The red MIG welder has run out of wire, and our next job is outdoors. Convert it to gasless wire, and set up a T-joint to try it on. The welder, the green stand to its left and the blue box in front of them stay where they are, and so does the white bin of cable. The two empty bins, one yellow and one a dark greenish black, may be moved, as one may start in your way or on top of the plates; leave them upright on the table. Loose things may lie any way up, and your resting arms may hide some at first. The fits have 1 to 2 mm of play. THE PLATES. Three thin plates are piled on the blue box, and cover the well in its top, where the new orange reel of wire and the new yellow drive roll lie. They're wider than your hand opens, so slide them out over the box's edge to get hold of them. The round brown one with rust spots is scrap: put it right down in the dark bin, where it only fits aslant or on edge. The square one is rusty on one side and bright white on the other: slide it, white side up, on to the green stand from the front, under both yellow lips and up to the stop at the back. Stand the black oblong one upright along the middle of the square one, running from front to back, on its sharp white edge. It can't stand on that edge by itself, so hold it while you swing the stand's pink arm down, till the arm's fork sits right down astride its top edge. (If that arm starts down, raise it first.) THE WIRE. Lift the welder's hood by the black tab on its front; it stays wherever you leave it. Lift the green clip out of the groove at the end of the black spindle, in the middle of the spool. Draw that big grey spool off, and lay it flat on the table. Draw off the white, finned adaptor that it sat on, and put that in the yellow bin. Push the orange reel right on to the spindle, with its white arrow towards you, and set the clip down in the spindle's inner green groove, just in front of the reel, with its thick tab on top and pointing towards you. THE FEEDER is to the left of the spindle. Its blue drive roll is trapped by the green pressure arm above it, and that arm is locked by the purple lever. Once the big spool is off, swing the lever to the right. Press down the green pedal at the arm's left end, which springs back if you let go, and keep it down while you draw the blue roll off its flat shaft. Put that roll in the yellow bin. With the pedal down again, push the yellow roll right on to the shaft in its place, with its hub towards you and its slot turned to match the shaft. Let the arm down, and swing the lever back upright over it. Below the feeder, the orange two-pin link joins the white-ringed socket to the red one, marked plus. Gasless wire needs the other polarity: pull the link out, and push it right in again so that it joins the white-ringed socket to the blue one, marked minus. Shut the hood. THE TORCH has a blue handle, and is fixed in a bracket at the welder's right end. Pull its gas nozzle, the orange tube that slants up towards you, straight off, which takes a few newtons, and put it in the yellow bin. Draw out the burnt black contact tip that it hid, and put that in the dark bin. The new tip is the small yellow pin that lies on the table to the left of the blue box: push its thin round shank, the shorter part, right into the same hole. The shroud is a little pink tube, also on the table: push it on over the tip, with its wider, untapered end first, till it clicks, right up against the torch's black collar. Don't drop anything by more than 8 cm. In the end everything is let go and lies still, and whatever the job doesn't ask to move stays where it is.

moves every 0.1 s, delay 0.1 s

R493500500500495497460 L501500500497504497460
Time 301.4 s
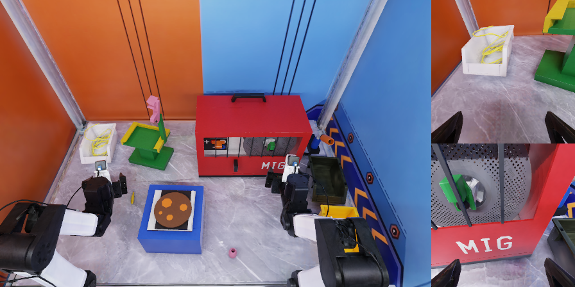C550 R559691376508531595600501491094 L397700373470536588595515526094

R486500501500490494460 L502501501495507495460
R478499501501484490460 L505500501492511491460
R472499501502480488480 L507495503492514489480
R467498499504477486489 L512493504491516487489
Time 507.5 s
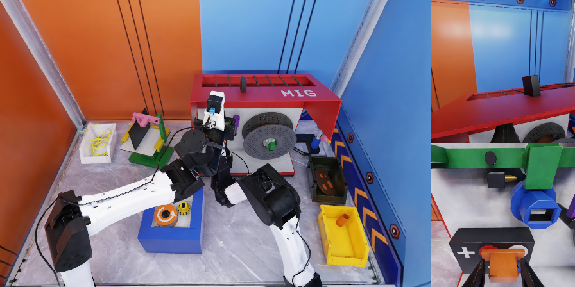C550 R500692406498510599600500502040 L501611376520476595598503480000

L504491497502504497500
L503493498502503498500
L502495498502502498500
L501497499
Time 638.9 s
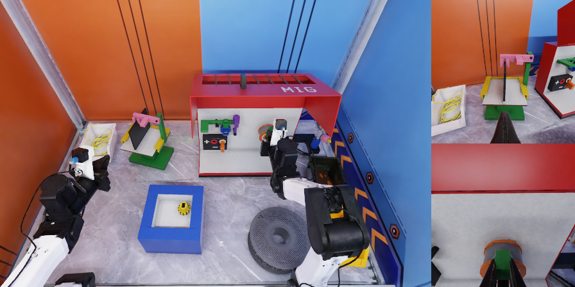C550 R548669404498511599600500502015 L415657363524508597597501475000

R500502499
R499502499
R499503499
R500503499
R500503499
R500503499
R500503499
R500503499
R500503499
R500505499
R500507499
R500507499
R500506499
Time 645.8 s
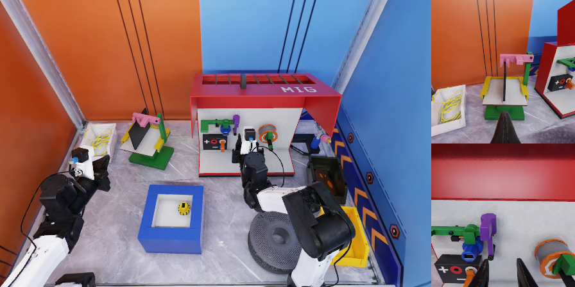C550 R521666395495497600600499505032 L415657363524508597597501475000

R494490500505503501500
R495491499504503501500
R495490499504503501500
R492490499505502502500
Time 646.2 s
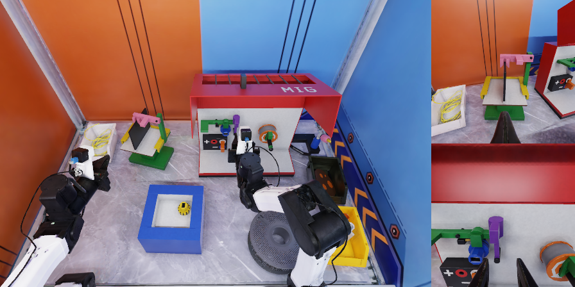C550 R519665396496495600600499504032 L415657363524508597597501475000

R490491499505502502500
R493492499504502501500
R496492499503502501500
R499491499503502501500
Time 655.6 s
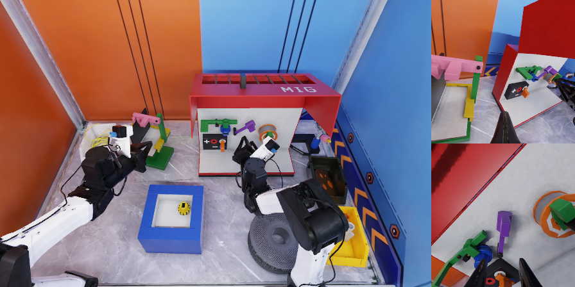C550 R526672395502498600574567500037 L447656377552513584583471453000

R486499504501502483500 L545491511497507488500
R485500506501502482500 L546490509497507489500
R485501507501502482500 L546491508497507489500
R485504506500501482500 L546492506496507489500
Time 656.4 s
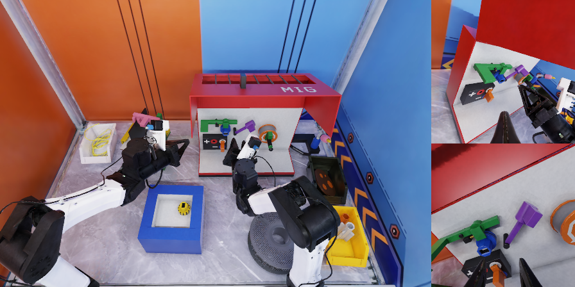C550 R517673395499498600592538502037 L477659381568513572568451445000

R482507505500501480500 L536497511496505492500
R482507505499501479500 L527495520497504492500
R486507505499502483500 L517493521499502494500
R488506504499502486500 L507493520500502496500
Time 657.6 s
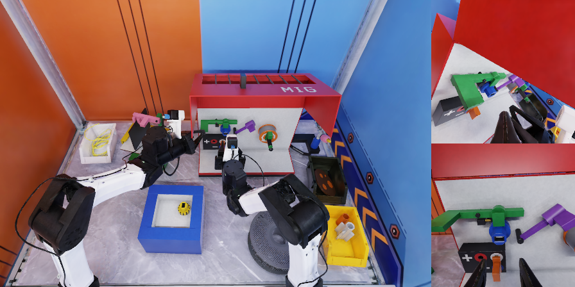C550 R508675394496499600600503504037 L487659392573510567559442444000

R494503504500501497500 L499499510
R495503504 L500499507
R496504504 L501499505
R496504504 L501499503
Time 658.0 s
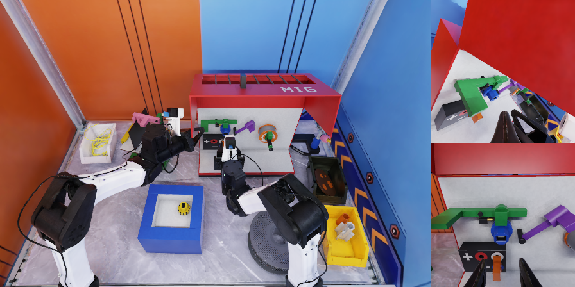C550 R508675394496499600600500504037 L487659394573510567559442444000

R496503504 L501500503
R496503503 L501500503
R498503502 L501500503
R500502501 L501500503
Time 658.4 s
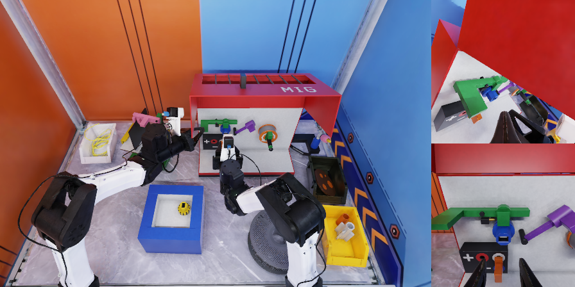C550 R506676395497499600600500503037 L487659395574509567559442444000

hold
hold
hold
hold
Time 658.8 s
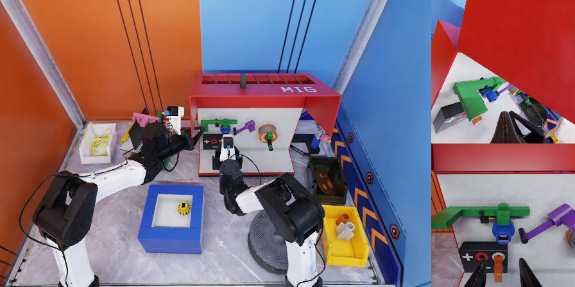C550 R507676395497500600600500503037 L487659395574510566558442443000

hold
hold
R501500508 L499500506
R502500516500501501500 L499501511
R501500522 L499502516
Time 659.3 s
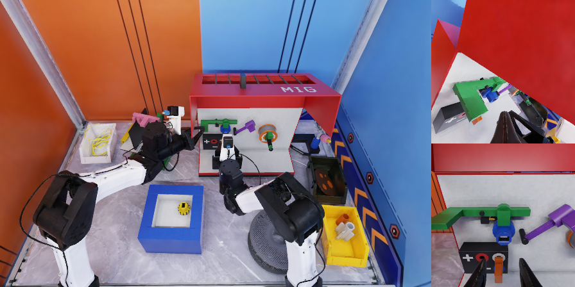C550 R506676396497499600600500503037 L487659396574510566558442443000

R503501524 L498503517
R503502524 L499504515
R501503523 L500505512
R499503521 L501507506
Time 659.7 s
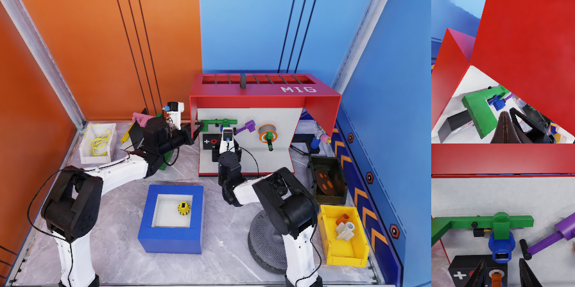C550 R507675403500498600600500500037 L486660402574510567559442444000

R499504519 L501510502
R499504512 L501511500
R499503506 L500511499
R499503502 L500512499
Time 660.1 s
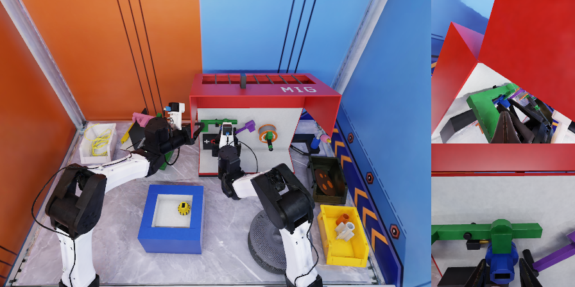C550 R507676409500499600600500500037 L487663404574511566559441444000

L499513498
L500515497
L501517496500501500500
L502519495
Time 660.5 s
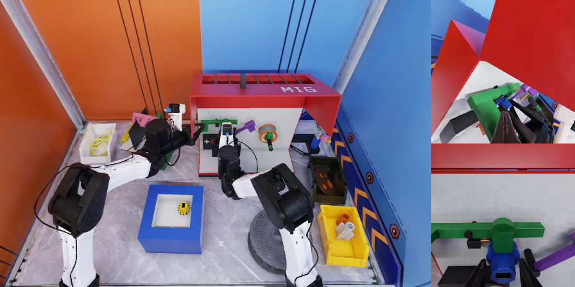C550 R506676409499499600600500501037 L487663404574509566558442443000

L502522495
L501525495
L501526496497500502500
L501526496496500502500
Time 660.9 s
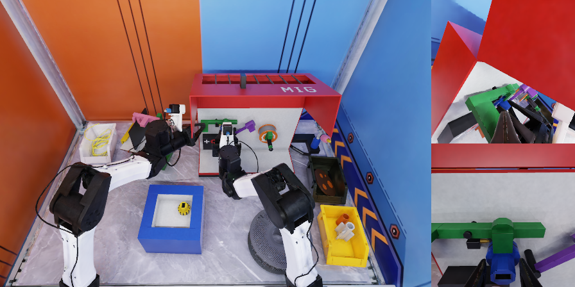C550 R506676409498500600600500502037 L487663404575506566557443441000

L501526496495500503500
L500526496495499503500
L500527496495499503500
L500527496495499503500
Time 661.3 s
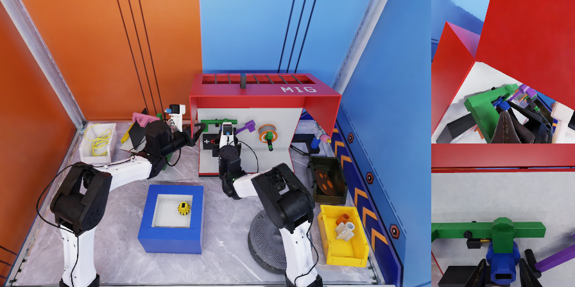C550 R506677409498500600600500502037 L488663404575505566556443440000

L500524496495500503500
L500517498496500502500
L500510499497499502500
L500508499
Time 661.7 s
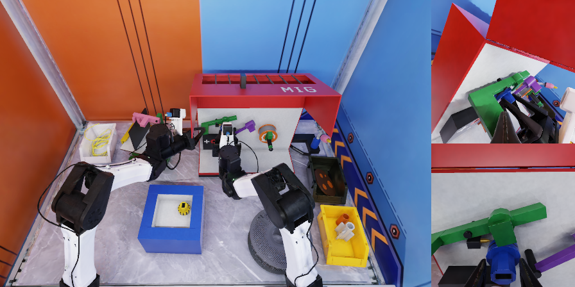C550 R506677409498500600600500502037 L487668403575508565557442442000

L500507499
L500507499
L500505499
L501504499
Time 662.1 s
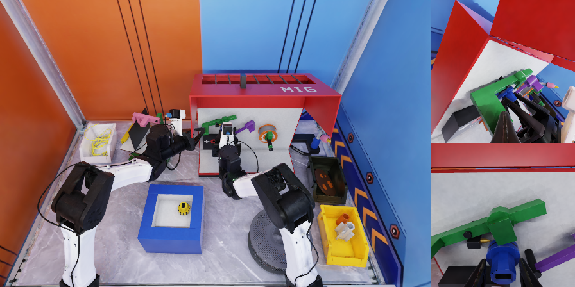C550 R506677409498500600600500502037 L487669403575509566558442443000

L501503499
L501502499
L501502499
L501502499
L501502499
L501502499
hold
L501502499
L501502499
L501502499
R500500500500501500476 L501502499
R500499500500500500476 L501502499
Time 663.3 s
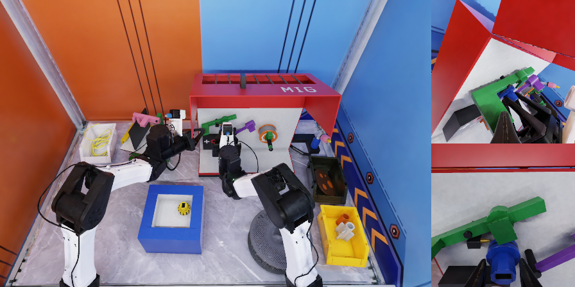C550 R506677409498500600600500502032 L487669403574509566558442443000

R500500500500500500486 L501502499
R499500500500500500491
R499500500500500500491 L501502499
R500500500500500500491 L501502499
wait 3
L501502499
L501502499
L501502499
L501502499
L501502499
L501502499
L501502499
L501502499
hold
L501502499
R498500494 L501502499
R497500488 L501502499
R497500484 L501502499
R500500480
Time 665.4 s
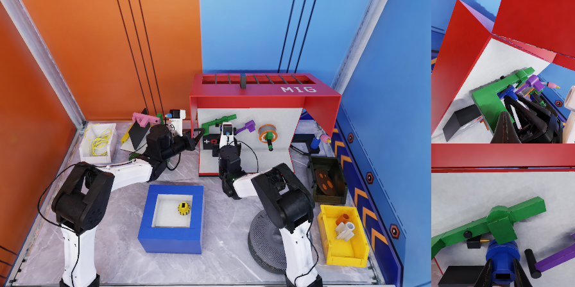C550 R506677409498499600600501502024 L487669403574509566558442443000

R501500482 L501502499
R501500482 L501502499
R501500484 L501502499
R501500483
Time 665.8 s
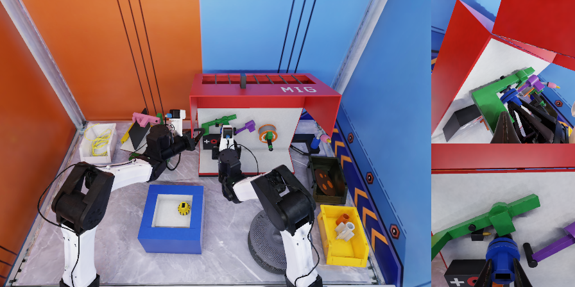C550 R506677406498499600600501502024 L487669403574509566558442443000

R501500486
R501500485 L501502499
R501500485
R501500483 L501502499
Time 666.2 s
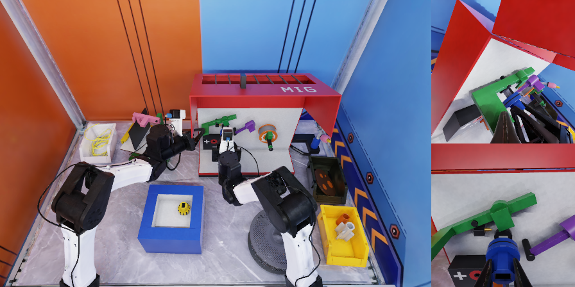C550 R506677404498499600600501502024 L487669403574509566558442443000

R501499486 L501502499
R503495490
R503489493 L501502499
R503487493503501502490
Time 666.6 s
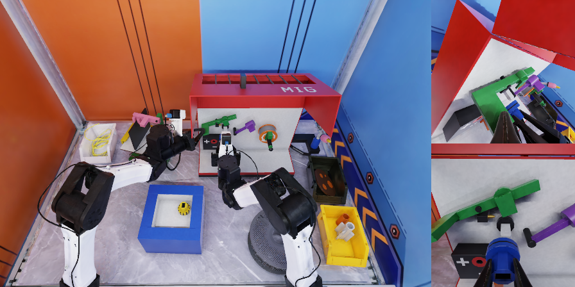C550 R506680401497502600600499503024 L487669403574509566558442443000

R503487493503501502490 L501502499
R503487493503501502490 L501502499
R503487494503500502490 L501502499
R502488497503500502490 L501502499
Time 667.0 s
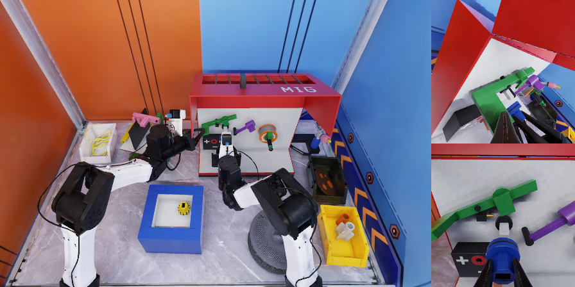C550 R506679400498502600600499502024 L487669403574509566558442443000

R501492499
R500497500
hold
hold
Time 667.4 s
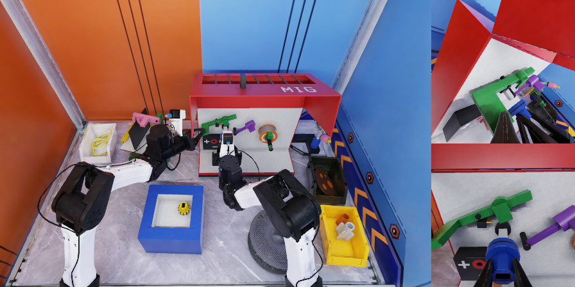C550 R506677400498500600600500502024 L487669403574509566558442443000

hold
L501502499
hold
hold
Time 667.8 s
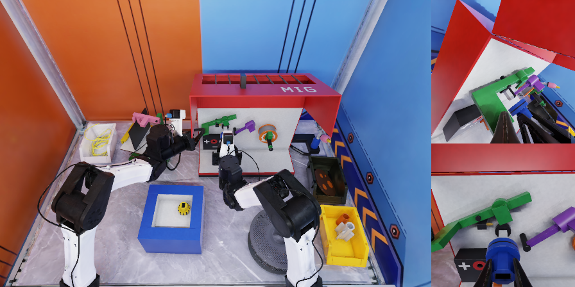C550 R506676400498499600600501502024 L487669403574509566558442443000

R500502500
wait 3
L501502499
R501502485 L499495500
R502503470498499499490 L497489501
R502500472 L498489501
R509494474498498498490 L499484497
R519495476495497496490 L500479494
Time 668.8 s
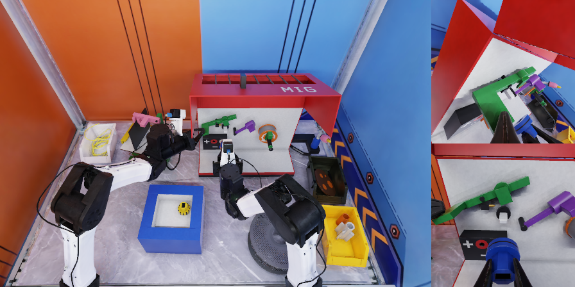C550 R507680392496504600600498504024 L487669403574511566559442444000

R521502477493497494490 L500478494
R526508480489496492490 L501476485503502498500
R528514483486495491490 L502475476505502497500
R525520486486495491490 L503475475505503497500
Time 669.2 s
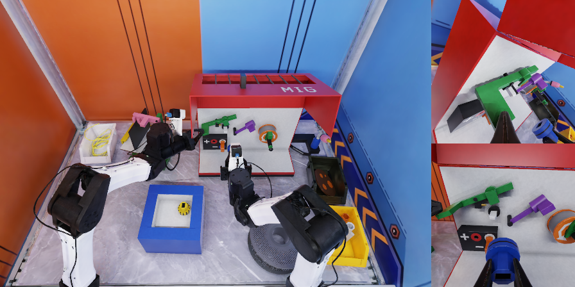C550 R514677384495507600600496506024 L486670402572516567561441448000

R527521486485496491490 L506474469506503496500
R528524486483495490490 L504469470508501495500
R526523486484496491490 L500454475513500492500
R528520487485497492490 L502438474517499490500
